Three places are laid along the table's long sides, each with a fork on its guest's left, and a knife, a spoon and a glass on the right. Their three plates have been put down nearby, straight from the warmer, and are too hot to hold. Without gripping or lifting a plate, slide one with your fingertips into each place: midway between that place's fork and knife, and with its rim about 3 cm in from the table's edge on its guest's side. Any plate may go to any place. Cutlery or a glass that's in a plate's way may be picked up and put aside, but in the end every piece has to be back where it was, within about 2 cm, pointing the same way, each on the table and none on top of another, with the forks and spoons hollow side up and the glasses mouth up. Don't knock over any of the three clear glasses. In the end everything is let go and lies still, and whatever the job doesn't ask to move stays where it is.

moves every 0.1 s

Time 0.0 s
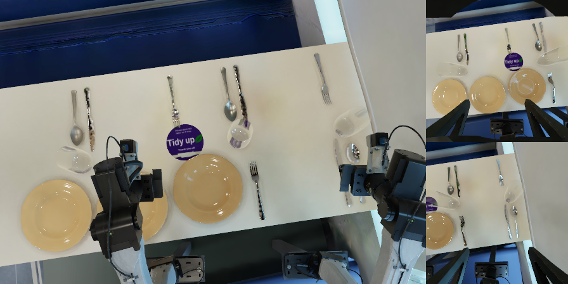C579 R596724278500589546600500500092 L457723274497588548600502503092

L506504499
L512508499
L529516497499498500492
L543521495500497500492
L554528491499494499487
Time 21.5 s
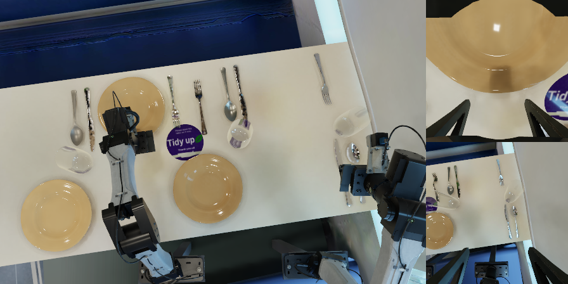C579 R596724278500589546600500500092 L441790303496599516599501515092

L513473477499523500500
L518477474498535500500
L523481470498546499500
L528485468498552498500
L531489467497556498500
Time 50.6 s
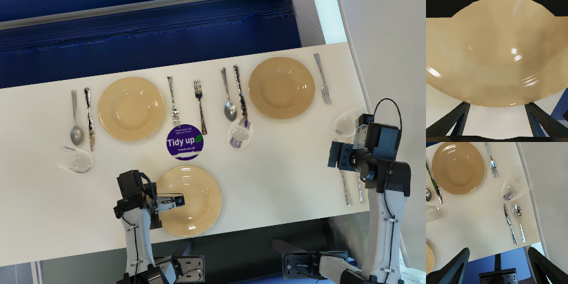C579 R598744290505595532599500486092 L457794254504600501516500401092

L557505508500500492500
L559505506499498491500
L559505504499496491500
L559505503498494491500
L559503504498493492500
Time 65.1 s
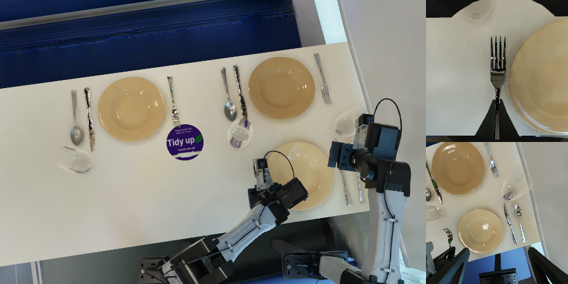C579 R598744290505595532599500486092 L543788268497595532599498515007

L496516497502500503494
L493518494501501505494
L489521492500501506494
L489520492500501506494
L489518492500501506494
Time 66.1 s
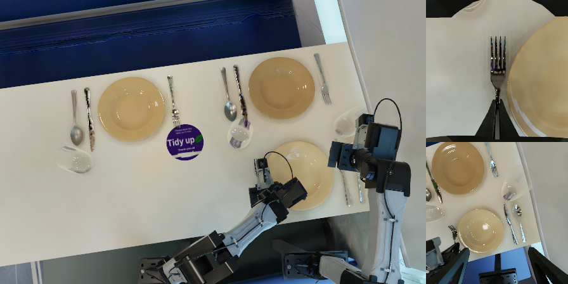C579 R598744290505595532599500486092 L544794268497595532599497515007

L490507492501501505494
L492504494501501504494
L495501498
L498499500
hold
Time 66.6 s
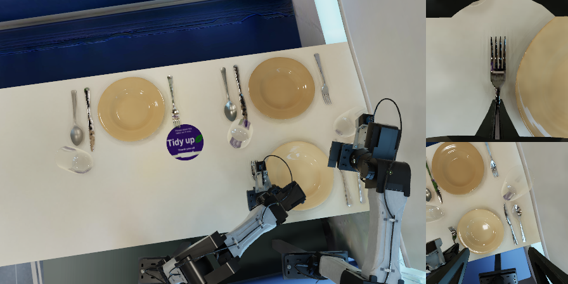C579 R598744290505595532599500486092 L541795267494594533599501514007

hold
hold
L500499499499500500518
L500499499499500500518
L500499499500500500513
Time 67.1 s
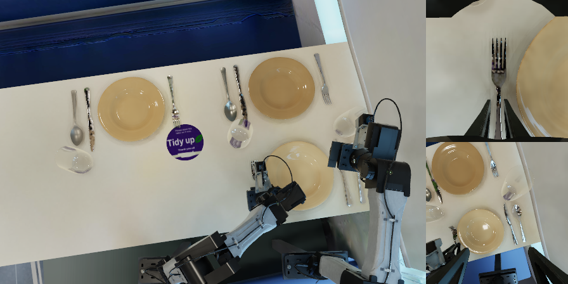C579 R598744290505595532599500486092 L541795267493594533599502514023

hold
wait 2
L500491501
L500483501
L503469502500501498500
L509456506502502496500
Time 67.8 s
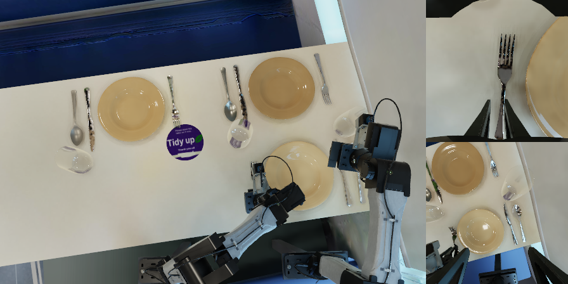C579 R598744290505595532599500486092 L538793264489595530599507514024

L516440511503509493513
L518433513502516493513
L519427513500525494530
L520424513499531495524
L518427514499532495536
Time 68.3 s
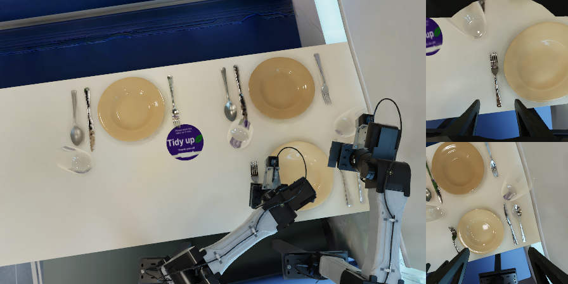C579 R598744290505595532599500486092 L543767267498595531600505492066

L517431513499531496525
L514447510499526496520
L513463509499520496509
L508485506498513498505
L506496506498508499500
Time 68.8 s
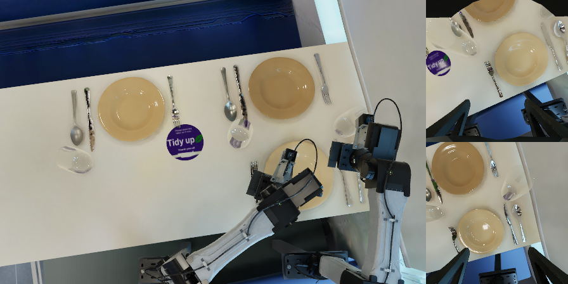C579 R598744290505595532599500486092 L546749268508595530595502468092

L505502505498505499500
L504502506498503499500
L504501506
L504501506
L504501505
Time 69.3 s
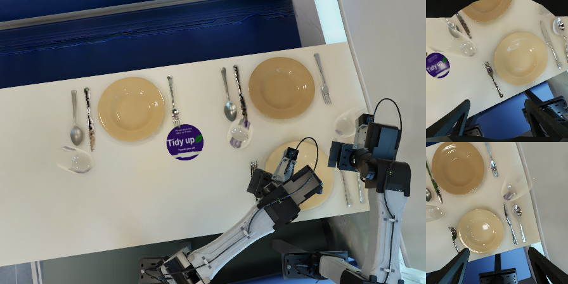C579 R598744290505595532599500486092 L547750269509595528594502465092

L503500503
L502499501
hold
hold
hold
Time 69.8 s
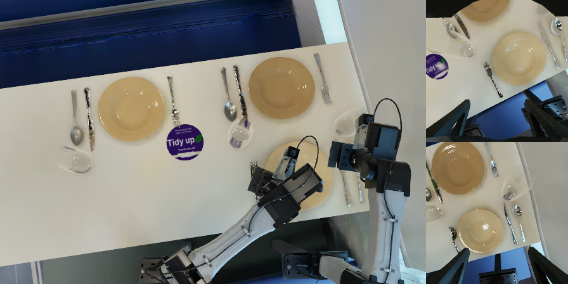C579 R598744290505595532599500486092 L547750270510596528593501464092

hold
hold
hold
hold
hold
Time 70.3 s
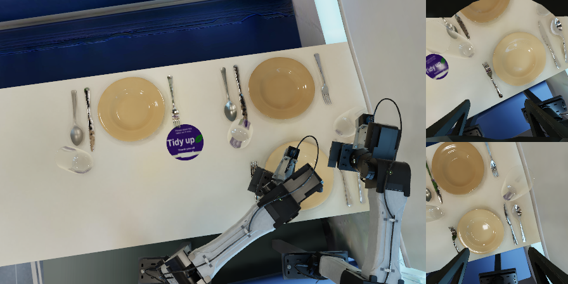C579 R598744290505595532599500486092 L547749270510596528593501464092

hold
hold
hold
hold
hold
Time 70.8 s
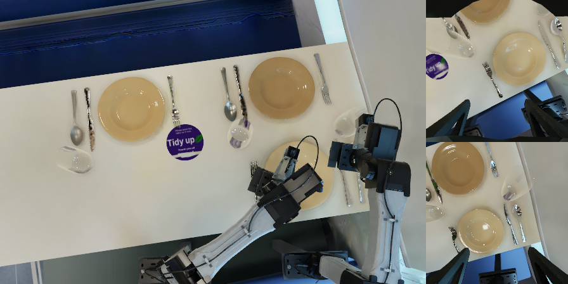C579 R598744290505595532599500486092 L547749270510596528593501464092

done
